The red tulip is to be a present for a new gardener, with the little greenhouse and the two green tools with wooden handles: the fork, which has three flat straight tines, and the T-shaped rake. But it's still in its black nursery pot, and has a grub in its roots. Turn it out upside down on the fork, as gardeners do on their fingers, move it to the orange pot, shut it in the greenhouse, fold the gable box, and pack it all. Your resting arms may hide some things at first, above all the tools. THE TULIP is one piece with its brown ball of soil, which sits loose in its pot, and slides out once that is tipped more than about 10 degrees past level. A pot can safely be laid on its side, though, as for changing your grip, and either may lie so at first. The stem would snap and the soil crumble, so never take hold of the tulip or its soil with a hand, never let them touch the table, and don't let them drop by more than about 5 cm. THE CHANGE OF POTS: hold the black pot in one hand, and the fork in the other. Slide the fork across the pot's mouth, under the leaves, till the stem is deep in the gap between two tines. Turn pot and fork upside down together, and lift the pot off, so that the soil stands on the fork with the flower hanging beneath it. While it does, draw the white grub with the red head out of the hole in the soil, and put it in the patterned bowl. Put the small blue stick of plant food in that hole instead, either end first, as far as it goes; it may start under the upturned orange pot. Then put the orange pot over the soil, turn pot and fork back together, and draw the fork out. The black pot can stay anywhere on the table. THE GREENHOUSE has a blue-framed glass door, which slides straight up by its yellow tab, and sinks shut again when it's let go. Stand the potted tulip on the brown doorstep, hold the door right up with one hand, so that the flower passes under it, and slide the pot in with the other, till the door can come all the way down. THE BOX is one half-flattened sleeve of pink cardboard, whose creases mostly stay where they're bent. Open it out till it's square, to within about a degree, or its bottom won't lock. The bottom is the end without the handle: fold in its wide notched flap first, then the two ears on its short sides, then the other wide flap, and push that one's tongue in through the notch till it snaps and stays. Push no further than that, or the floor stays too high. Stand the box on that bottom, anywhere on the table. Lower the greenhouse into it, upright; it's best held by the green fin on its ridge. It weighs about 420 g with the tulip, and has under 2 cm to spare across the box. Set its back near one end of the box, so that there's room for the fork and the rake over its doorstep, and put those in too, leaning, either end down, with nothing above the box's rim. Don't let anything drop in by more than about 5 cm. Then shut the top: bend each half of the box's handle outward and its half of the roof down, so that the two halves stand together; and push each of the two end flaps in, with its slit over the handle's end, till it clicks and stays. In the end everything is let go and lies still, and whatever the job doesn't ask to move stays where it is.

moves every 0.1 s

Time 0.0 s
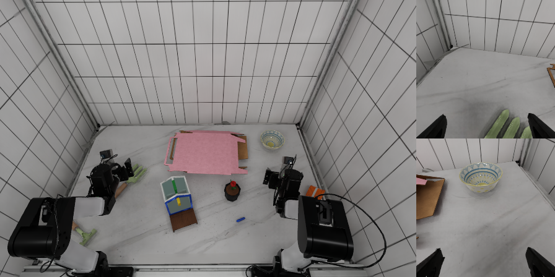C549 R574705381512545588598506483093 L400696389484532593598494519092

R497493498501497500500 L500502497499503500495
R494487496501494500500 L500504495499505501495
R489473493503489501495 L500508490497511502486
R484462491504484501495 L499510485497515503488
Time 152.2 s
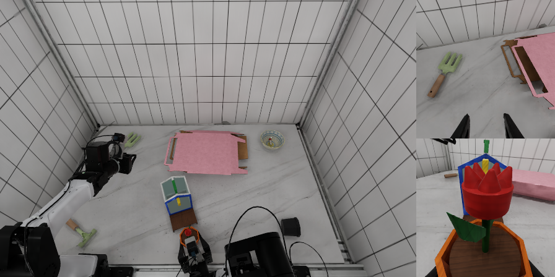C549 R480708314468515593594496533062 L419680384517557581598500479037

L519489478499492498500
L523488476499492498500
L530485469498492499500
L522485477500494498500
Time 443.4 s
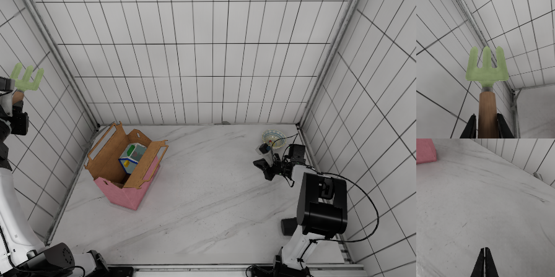C549 R548700387433550554562498578000 L365597370471516594587545519022

L512477483507497502490
L509478485507497503490
L506479487506497503490
L504481488506497503490
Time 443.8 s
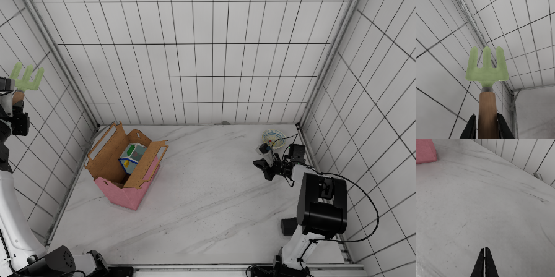C549 R548700387433550554562498578000 L366596369471515595587544520022

L504481489506497503490
L504481490506498503490
L504481490506498503490
L505481490506498503490
L504481489506497503490
L504481489506497503490
L504481490506498503490
L505481490506498503490
L505481490506498503490
L505481490506498504490
L505481490506498504490
L505481490506498504490
L500500500500500500490
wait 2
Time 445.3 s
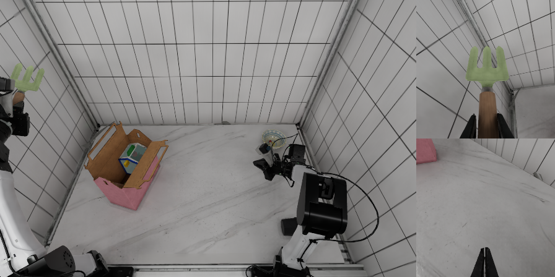C549 R548700387433550554562498578000 L366597369471516594588544520022

hold
L500497499
L501491497503499502490
L503482492505498504490
L504477489507498504490
L505478489507498504490
L505479490507498504490
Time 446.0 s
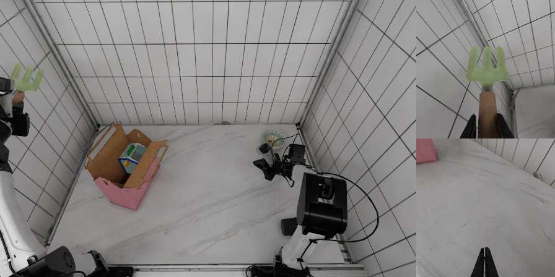C549 R548700387433550554562498578000 L367596368470515594587544520022

L504481491506498504490
L503483493505498503490
L502484495505499503490
L502484495505499503490
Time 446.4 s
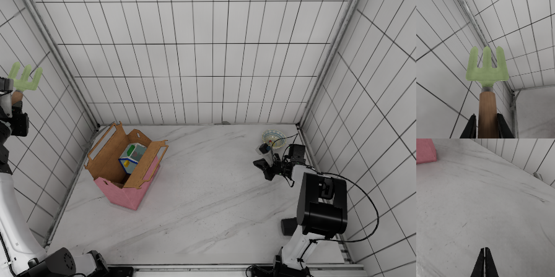C549 R548700387433550554562498578000 L367595367470514594587544521022

L502485495505499503490
L502486495505499503490
L502486495505499503490
L502486495505499503490
L502486495505499503490
L502486495505499503490
L502487496504499502490
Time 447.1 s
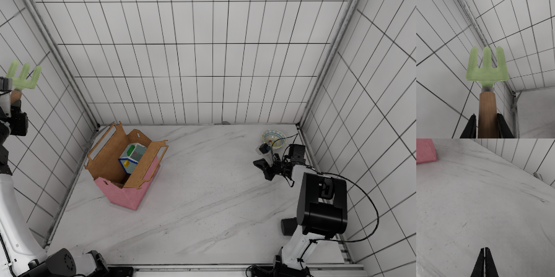C549 R548700387433550554562498578000 L367593367469512594586545523022

L501491497503499502490
L500495499
L499497500
L500498500
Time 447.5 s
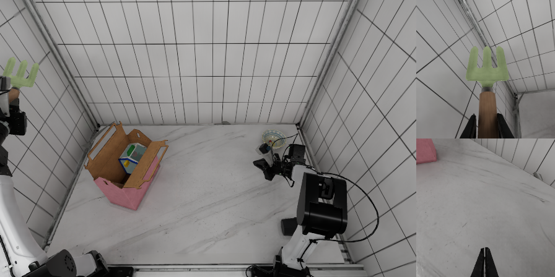C549 R548700387433550554562498578000 L368592366469510594586546524022

L500498500
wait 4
L515502499500502494490
L529506497499504488490
L534507495498505486490
L536512489496504484490
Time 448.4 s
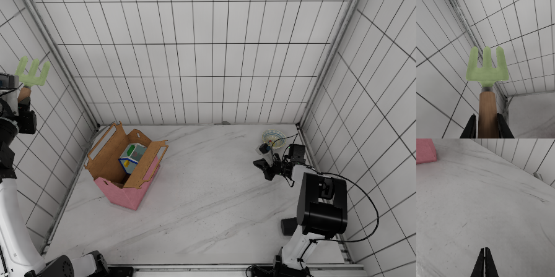C549 R548700387433550554562498578000 L376592366475511596590539519022

L536517487494504482490
L534521488493503482490
L533524486491503481490
L532526484490503480490
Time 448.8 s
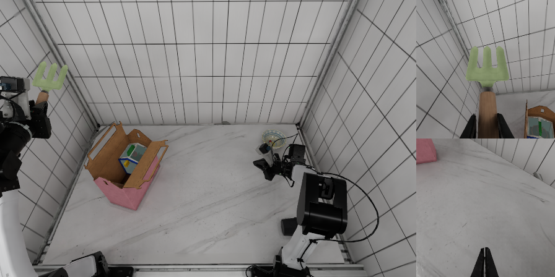C549 R548700387433550554562498578000 L389594363484516597596525512022

L530527484489502481490
L529527479488502481490
L529527476487502482490
L527526474487501483490
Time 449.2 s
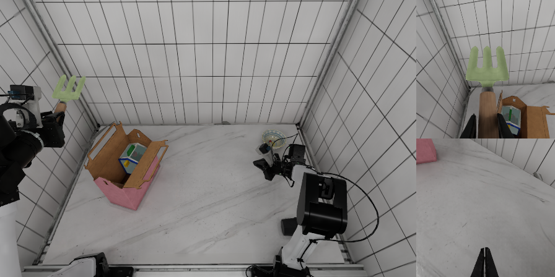C549 R548700387433550554562498578000 L401598357494525597600509504022

L526527471487501483490
L524529468486501483490
L521530467485500484490
L518533466483500485490
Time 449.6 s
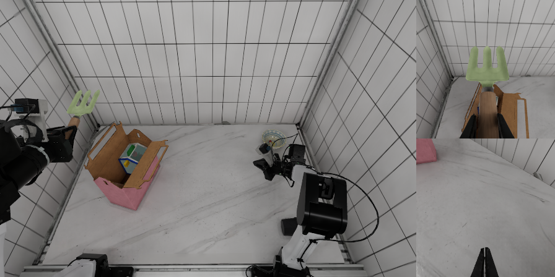C549 R548700387433550554562498578000 L410602347505532595600493498022

L516535464482500486490
L512534465482499487490
L511543473479496490490
L509550480476493492490
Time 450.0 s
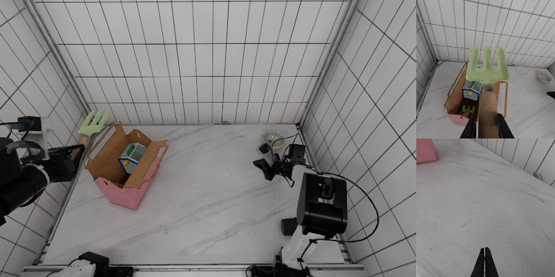C549 R548700387433550554562498578000 L417608336515542589597478494022

L502544489480492496490
L497549500479488501490
L497552507479486504490
L501551510480488506490
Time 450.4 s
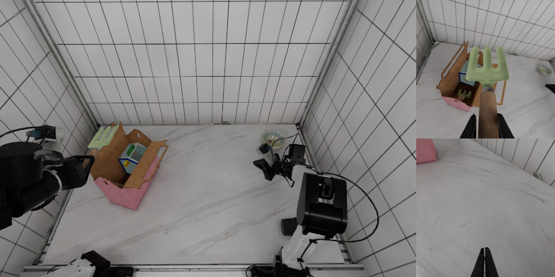C549 R548700387433550554562498578000 L420619336512555583597474503022

L503555512479487509490
L502556511480486511490
L501552507483486512490
L498551504484487513490
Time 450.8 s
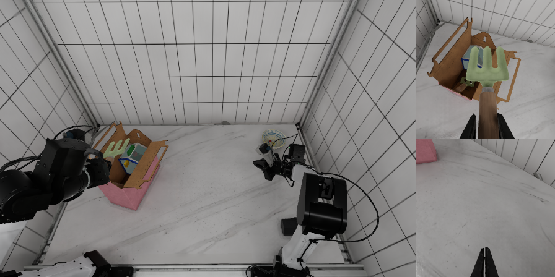C549 R548700387433550554562498578000 L425632340502568573597481515022

L494545502486488514490
L492541500487489514490
L491532498489491512490
L487529498488493510490
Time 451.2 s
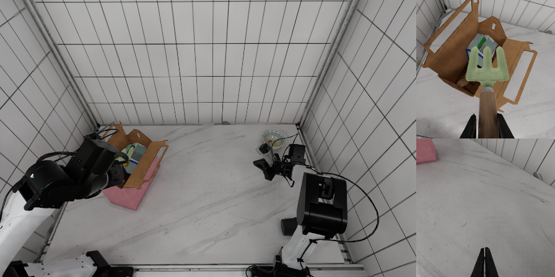C549 R548700387433550554562498578000 L427642342492575566597489523022

L485527497488495509490
L483525496488497508490
L486525495487498508490
L489525495486500507490
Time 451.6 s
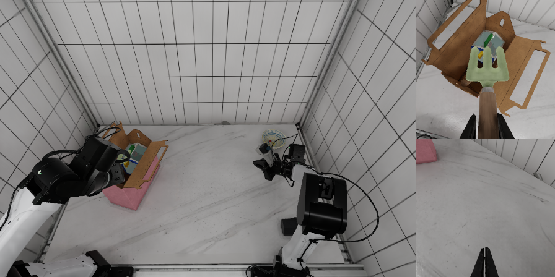C549 R548700387433550554562498578000 L424645344488577563596492528022

L492523494487501507490
L490523493487502506490
L489522493486502506490
L488522494486502505490
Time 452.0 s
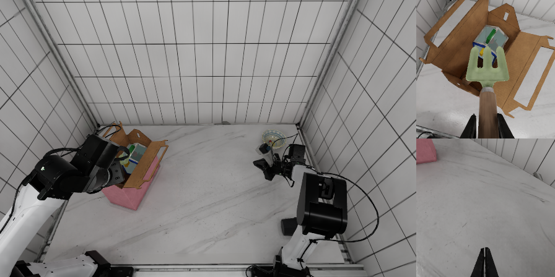C549 R548700387433550554562498578000 L423647344488580559595493529022

L491519493488502505490
L494517492489502505490
L495516491490502506490
L494515491491502506490
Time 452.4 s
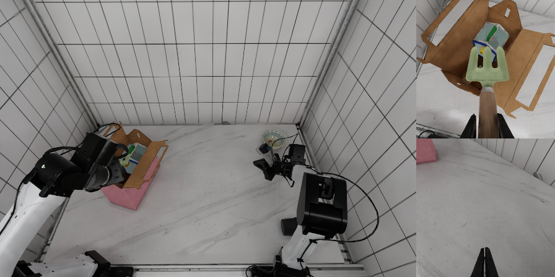C549 R548700387433550554562498578000 L423648345489582557596493528022

L494515491491502506490
L494515491491501506490
L494515491491501506490
L493515491491501506490
L493514491491501506490
L493515491491501506490
L493515491491501506490
L493515491491501506490
L493515491491501506490
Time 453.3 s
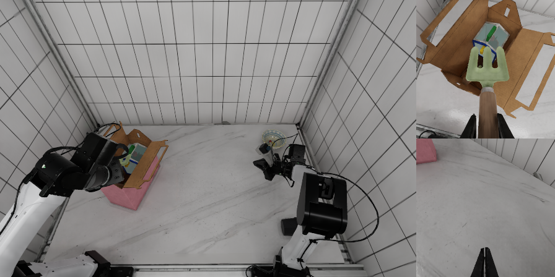C549 R548700387433550554562498578000 L423648345489582557596494528022

L493516494491501505490
L493516497491501503490
L490518499488502502490
L489520499485504501490
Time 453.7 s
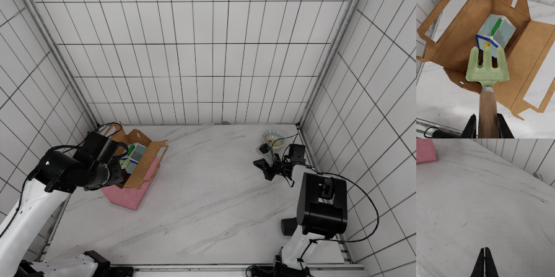C549 R548700387433550554562498578000 L420652345487585550596498529022

L488520500483505500490
L489519500482507499490
L491518500481508498490
L493517501482509498490
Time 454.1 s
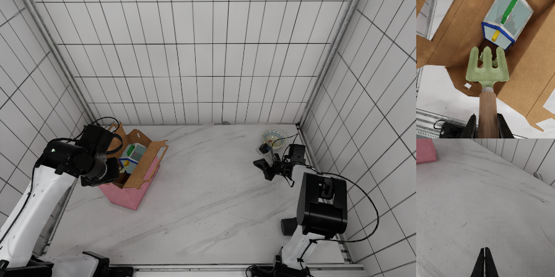C549 R548700387433550554562498578000 L415658347488593535596502527022

L496516504482509497490
L497516505483509496490
L497515507483508495490
L497514506484507495490
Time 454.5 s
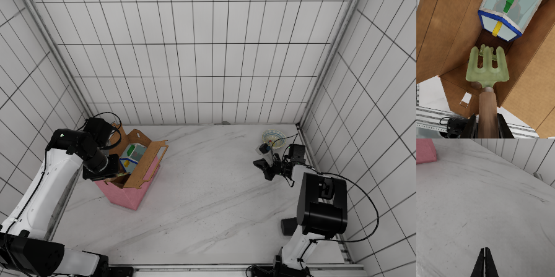C549 R548700387433550554562498578000 L413664352492598520598504521022

L499514506486506496490
L500514505487505496490
L501513507490504496490
L501513511493503497490
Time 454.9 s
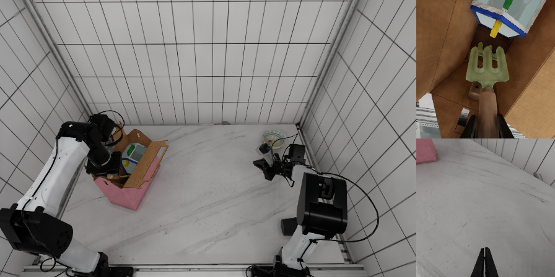C549 R548700387433550554562498578000 L413670356495599510599503517022

L501513511493502497490
L501513512494502497490
L500513512494501497490
L500513510495500498490
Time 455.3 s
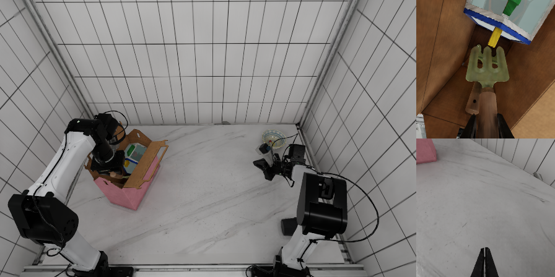C549 R548700387433550554562498578000 L413675360496600504599503515022

L500516505494499498490
L500518501494499499490
L500519500495498499490
L500520499495498499490
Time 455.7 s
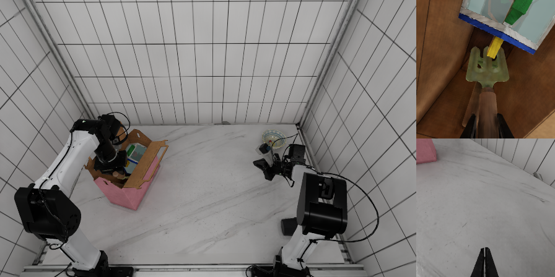C549 R548700387433550554562498578000 L413679363497600502599503515022

L500520500495497499490
L500519502496497499490
L499515500498497500490
L498511498500498501490
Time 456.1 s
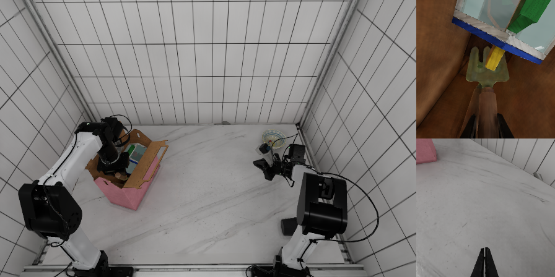C549 R548700387433550554562498578000 L413684364497600502599503516022

L499510494502498502490
L501508492505498502490
L500507493504498502490
L499508494503498503490
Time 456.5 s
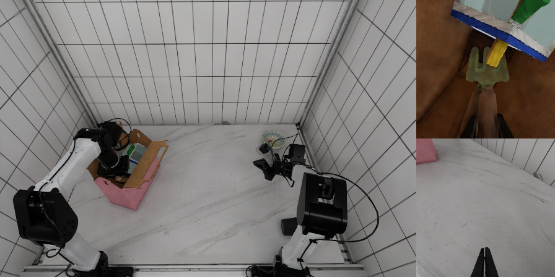C549 R548700387433550554562498578000 L413685363497600507599502517022

L499509494503498503490
L499509494503498503490
L500509495503498502490
L501509496
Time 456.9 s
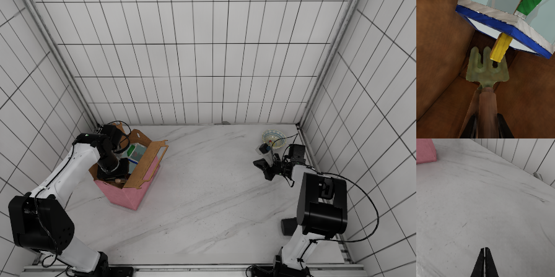C549 R548700387433550554562498578000 L413686361495599512598503517022

L502507500501498499490
L503505503
L503505503
L503505500
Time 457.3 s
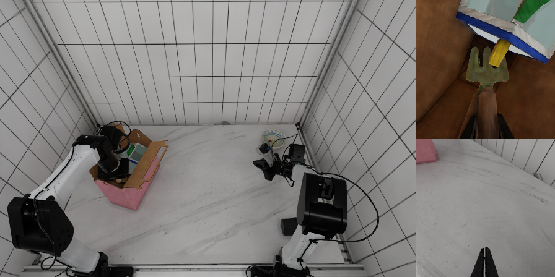C549 R548700387433550554562498578000 L413687363495599515598502518022

L502505498
L502504497
L502504497
L502504497
L502504497
L502504497
L502504497
L502504497
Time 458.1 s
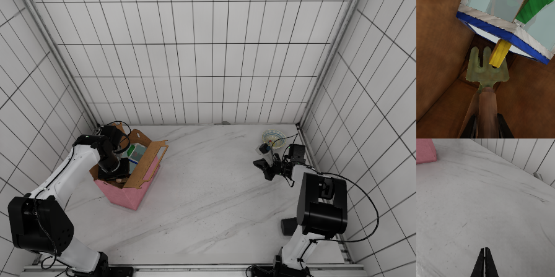C549 R548700387433550554562498578000 L413687363495599515598502519022

L502504497
L501504497
L501504497
L501504497498500499514
L501504497498500499510
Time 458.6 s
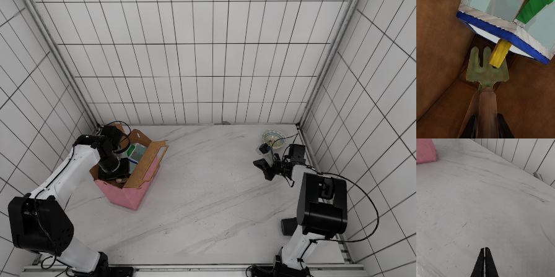C549 R548700387433550554562498578000 L413687363495599515598502519028

L501504497498500499508
L500503497
L500503497
L500503497
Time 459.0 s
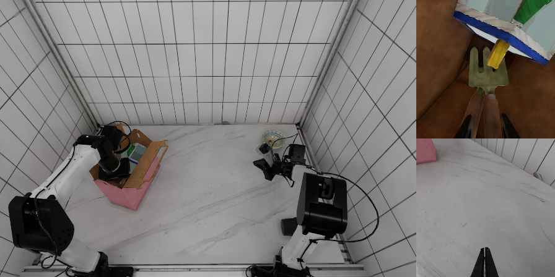C549 R548700387433550554562498578000 L413687363496599514598502519032

L500499498499501500500
L499496499499503500500
L499489501501506500500
L499481503502508500500
L500472504505511500500
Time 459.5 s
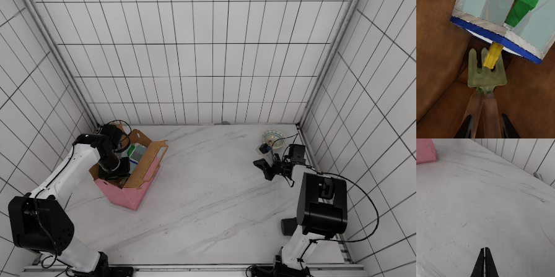C549 R548700387433550554562498578000 L414685364497599516599501515032

L500467503507513500500
L499464497511514500500
L498460492515514500500
L497453489520514500500
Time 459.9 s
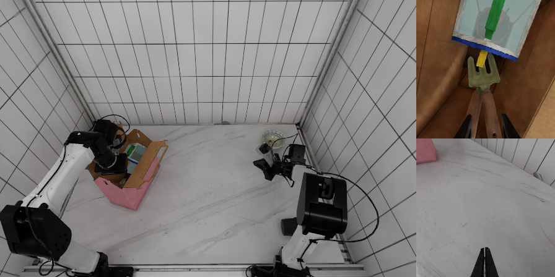C549 R548700387433550554562498578000 L414676364500597526600499503032

L497453488522515500500
L498460490521514500500
L498466493519514500500
L499473497516512500500
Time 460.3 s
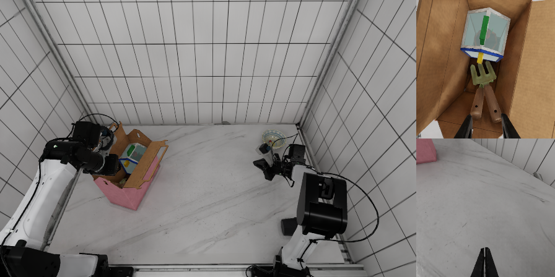C549 R548700387433550554562498578000 L413664360505590544600499491032

L500478499513510500500
L501485500509507500500
L501490501506504500500
L500493501505503500500
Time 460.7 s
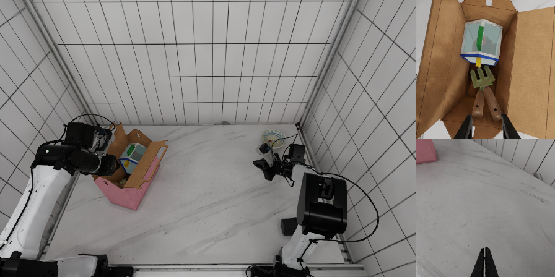C549 R548700387433550554562498578000 L414661360507587549599499486032

L499494501504502500500
L499494501504502500500
L499493501505501500500
L499493501505501500500
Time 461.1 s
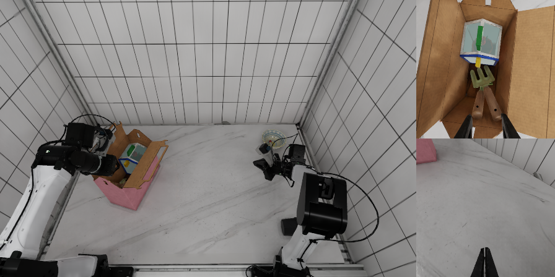C549 R548700387433550554562498578000 L414662360508587549599500485032

L499493501504501500500
L499491501504501500500
L499491501505501500500
L499491501505501500500
L499491501504501500500
L499491501504501500500
R492498499501500502500 L498490496504502500500
R484496498502500503500 L496489491504503500500
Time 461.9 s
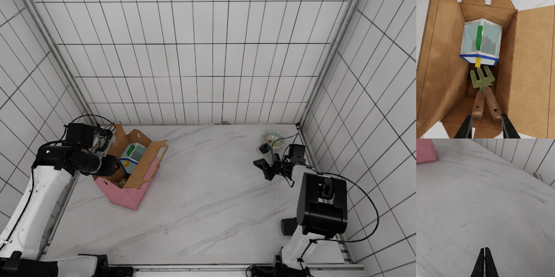C549 R548700387433550555562498578000 L414662360508587549599500485032

R472493496503500505500 L494487483504506500500
R460487495505499506500 L492486474504508500500
R461482498506500506500 L493488471502509500500
R462479500507502506500 L493491471501509500505
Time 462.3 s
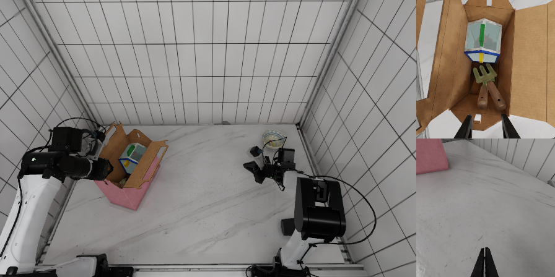C549 R535699384428545552559501581000 L410658355510585552598500481032

R464480502507504506500 L493494472500510500505
R461480501507504507500 L492495473500510500500
R473483504506504506500 L496496478500509500500
R474481505507505506500 L498497483500508500516
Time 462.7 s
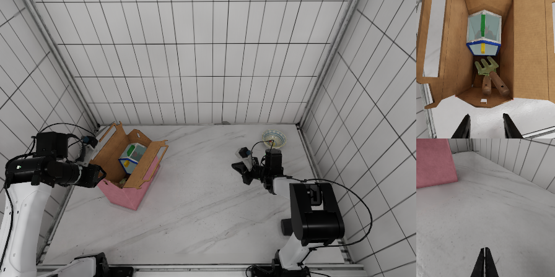C549 R523696382425539553558501581000 L407657349512585551597500476039

R471480504508505506500 L497497486501507500516
R462480501508504507500 L493497488501505500508
R471481501507504506500 L495496490502505500500
R474479504507505507500 L496496491502505500519
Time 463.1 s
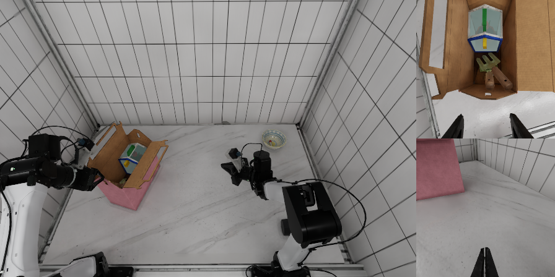C549 R512693381423534554558501582000 L403658347513586550597500474055

R472480504507506507500 L495495493502505499519
R465480502508505508500 L493495493502504499510
R472484501506504507500 L496495495502504499500
R474487503506505507500 L497495496502504500516
